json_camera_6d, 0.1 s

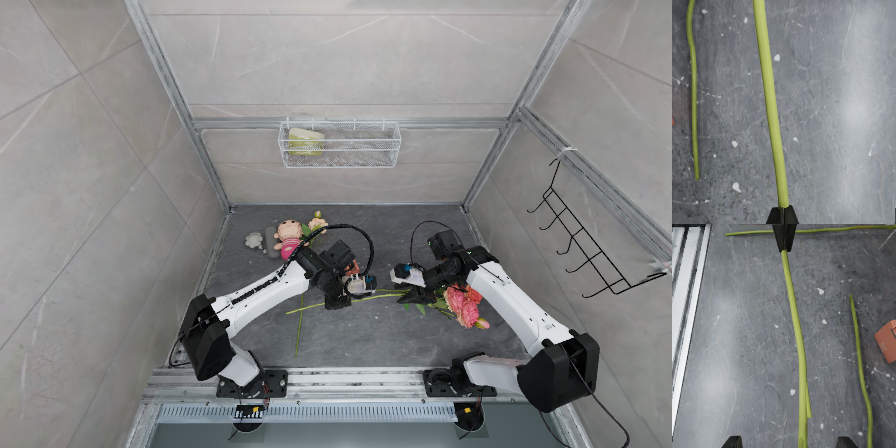R 188 203 738, -71 49 51, -3 -74 67, 45. L 33 229 756, 39 59 70, 5 75 -66, 2. Camera 889, 0 -65 -76
{"right": {"position": [0.188, 0.203, 0.738], "rotation": [-0.708, -0.461, -0.535, -0.029, -0.738, 0.674], "gripper": 0.045}, "left": {"position": [0.033, 0.229, 0.756], "rotation": [0.918, -0.292, -0.269, 0.045, 0.751, -0.659], "gripper": 0.002}}

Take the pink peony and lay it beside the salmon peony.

{"right": {"position": [0.171, 0.215, 0.763], "rotation": [-0.709, -0.457, -0.538, -0.010, -0.756, 0.655], "gripper": 0.045}, "left": {"position": [0.033, 0.228, 0.758], "rotation": [0.918, -0.294, -0.265, 0.050, 0.750, -0.660], "gripper": 0.000}}
